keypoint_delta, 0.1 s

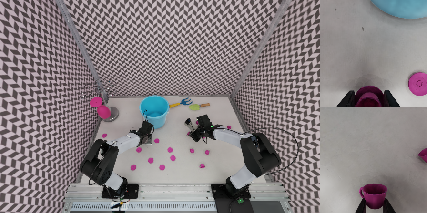R 199 836 435, -38 85 35, 69 1 73, 21. L -118 845 407, 0 90 43, 100 0 0, 35. Camera 887, -2 77 64, 100 2 0

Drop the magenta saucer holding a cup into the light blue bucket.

R498497494495492507487494498 L497483493495500499509500501
